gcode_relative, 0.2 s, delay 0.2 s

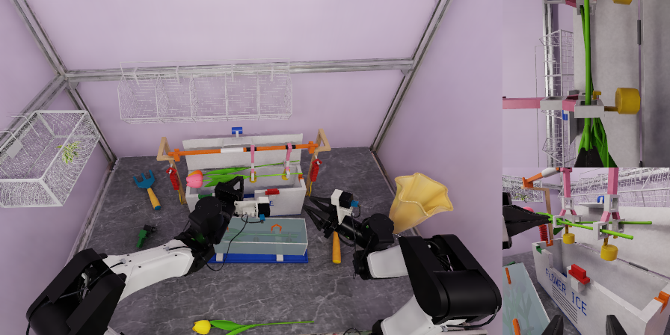R 344 -177 187, 62 78 9, 78 -62 0, 35. L 401 24 242, 92 -40 -1, -1 2 -100, 2. Camera -62 11 809, 67 -3 -74, -5 -100 -1

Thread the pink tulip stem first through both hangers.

T1 G91 G1 X0.0 Y0.0 Z0.0 A0.0 B0.0 C0.0 S36.4
T2 G91 G1 X0.0 Y0.0 Z0.0 A0.0 B0.0 C0.0 S0.0
